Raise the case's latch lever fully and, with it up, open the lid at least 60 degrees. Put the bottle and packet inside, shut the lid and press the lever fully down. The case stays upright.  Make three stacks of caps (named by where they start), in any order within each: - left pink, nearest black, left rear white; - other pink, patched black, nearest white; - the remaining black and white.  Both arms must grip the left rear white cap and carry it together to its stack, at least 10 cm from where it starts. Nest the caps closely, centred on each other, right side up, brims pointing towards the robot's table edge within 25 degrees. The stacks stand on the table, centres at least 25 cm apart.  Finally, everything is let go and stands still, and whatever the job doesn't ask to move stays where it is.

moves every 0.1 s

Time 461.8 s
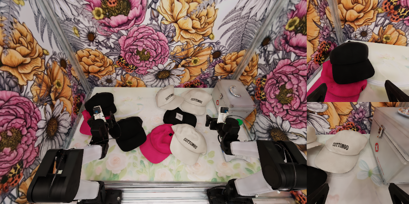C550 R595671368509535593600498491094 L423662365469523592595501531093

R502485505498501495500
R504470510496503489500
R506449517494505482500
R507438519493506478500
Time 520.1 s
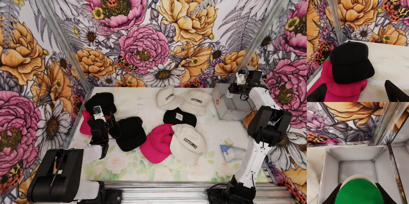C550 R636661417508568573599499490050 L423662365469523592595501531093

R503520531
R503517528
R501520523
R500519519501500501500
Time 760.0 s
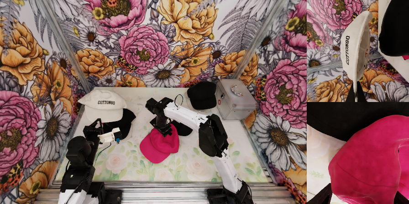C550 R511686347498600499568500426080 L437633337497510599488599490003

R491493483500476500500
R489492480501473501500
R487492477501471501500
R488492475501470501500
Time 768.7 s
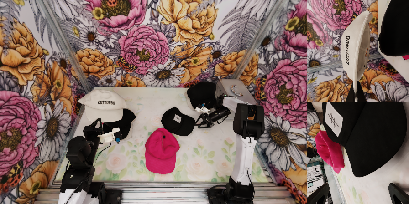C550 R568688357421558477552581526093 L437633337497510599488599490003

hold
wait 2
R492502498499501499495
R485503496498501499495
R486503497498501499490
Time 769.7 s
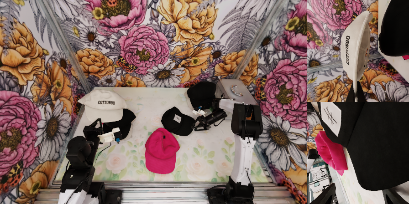C550 R562690354420555475551584520071 L437633337497510599488599490003

R491496505505500498494
R491495505505500498500
R489494505505499498500
R487494504505499498500
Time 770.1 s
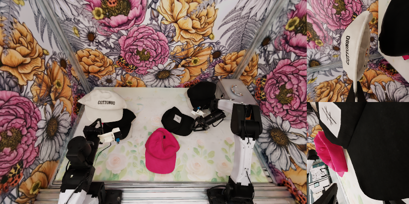C550 R560691354420555475552583520067 L437633337497510599488599490003

R489494504505499498500
R492494505505500498500
R495494506505500499500
R497494507505500499500
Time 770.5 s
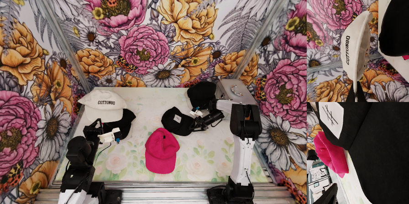C550 R558691353421556475552583520067 L437633337497510599488599490003

R497494506505500499500
R497494506505500499500
R497494506505500499500
R497494506504500499500
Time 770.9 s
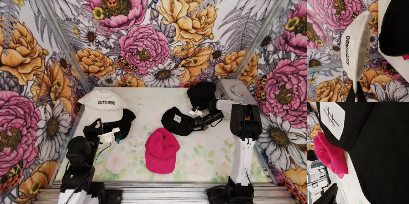C550 R558691354421556476552582522067 L437633337497510599488599490003

R498494504503500499500
R500494502
R501496501
hold
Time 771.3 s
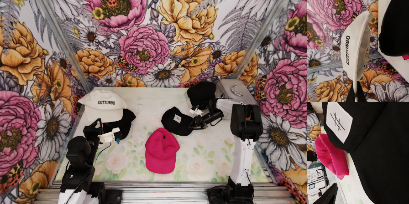C550 R557689355421557478553582524067 L437633337497510599488599490003

hold
hold
R501500500499500500491
R500500500499500500491
R500499500499500500482
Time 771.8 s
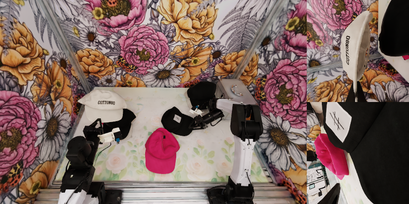C550 R557689355421558478553581524056 L437633337497510599488599490003

R500500500500500500482
R500500500500500500482
R500500500500500500482
R500500500500500500482
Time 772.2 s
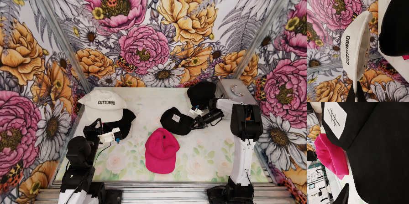C550 R557689355422558477553581524028 L437633337497510599488599490003

R500500500500500500482
R500500500500500500484
R500500500500500500487
R500500500500500501491
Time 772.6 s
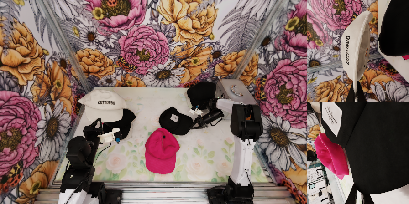C550 R557689355422558477553581524009 L437633337497510599488599490003

R500500500500500501492
R500500500500500500495
R500501500500500500495
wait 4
R500485500
R500470500
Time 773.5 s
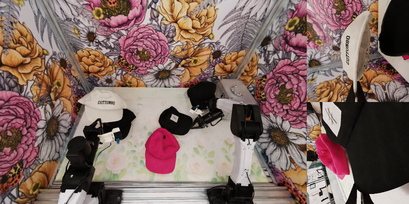C550 R557689355421557477553582523008 L437633337497510599488599490003

R500456500
R500447500
R499458498
R499474496
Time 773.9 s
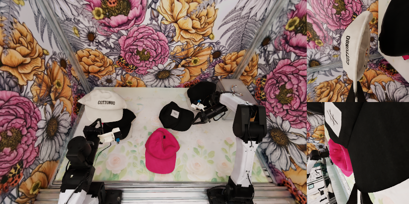C550 R558676356422559478554581525006 L437633337497510599488599490003

R499489495
R499494497
R499495499
R499495500
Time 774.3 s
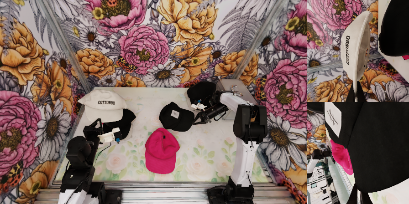C550 R558675354422558477554581523006 L437633337497510599488599490003

R499496501
R499496501
R499496502
R499496502
R499497502
R499497501
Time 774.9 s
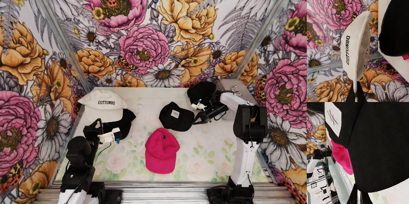C550 R558675354422558477554581523006 L437633337497510599488599490003

R499498501
hold
hold
hold
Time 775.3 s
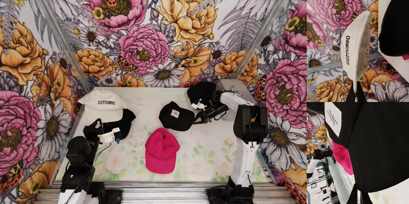C550 R557674355422558477553581523006 L437633337497510599488599490003

hold
hold
hold
R488492494501505501495
R476483488501511503495
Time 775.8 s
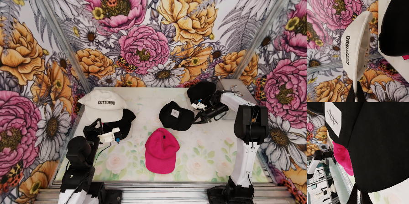C550 R557674355421558478553582523006 L437633337497510599488599490003

R461472482502517504495
R451466484504521505495
R447466489504525506495
R448468494504527507495
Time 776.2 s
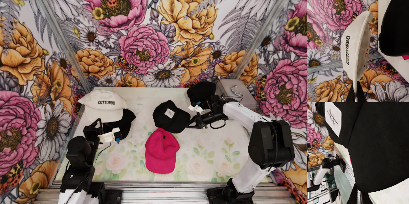C550 R542661341417556494555583515006 L437633337497510599488599490003

R453473500503527507495
R458477505503527507495
R468483511504525505495
R471488509504526505495
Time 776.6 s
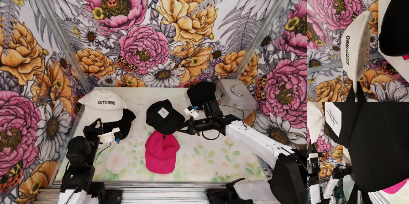C550 R529654333414551509551586504006 L437633337497510599488599490003

R471490506506528505495
R476492507507525504495
R477493505508527505495
R478494505509529506495
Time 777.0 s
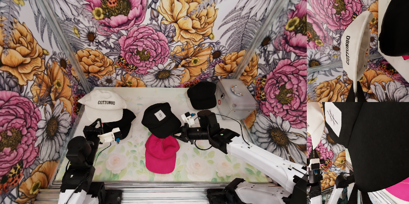C550 R520655326416550522551586496006 L437633337497510599488599490003

R482497504509527505495
R484499503509528506496
R486500504510530508496
R487503500510530508496
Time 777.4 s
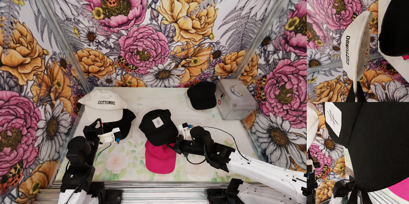C550 R514659318420551533550586490005 L437633337497510599488599490003

R488503498510530509496
R490501501511532511496
R491502500511532512496
R497499509509528511496
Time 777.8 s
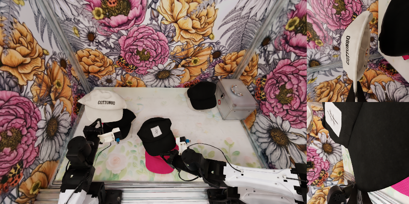C550 R508668306426549546549586486005 L437633337497510599488599490003

R498499508509529511496
R497497505509529512496
R495502496509527511496
R499503499507525511496
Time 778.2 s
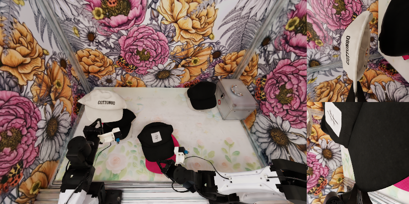C550 R505673300433546558545588483005 L437633337497510599488599490003

R504495510507523511496
R505492511507521511496
R503491509507519510496
R501494504506517509496
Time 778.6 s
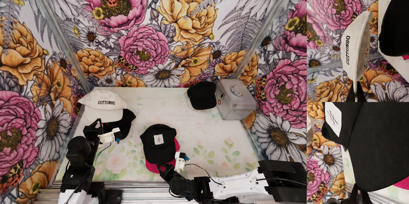C550 R505675298438543565541589480005 L437633337497510599488599490003

R500494505506516508496
R500492506506516508496
R501493506506515508496
R502494505506514507496
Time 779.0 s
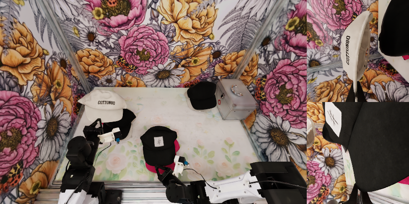C550 R503676296440542569538590478005 L437633337497510599488599490003

R503496505506514506496
R503494507506513506496
R504494509506512505496
R507494510506511504496
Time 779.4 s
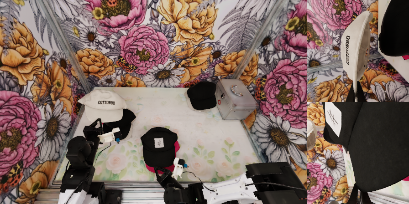C550 R502676295442540571535591477005 L437633337497510599488599490003

R507495510506510504496
R506495509506509503496
R506495509506509503496
R505494509505508503496
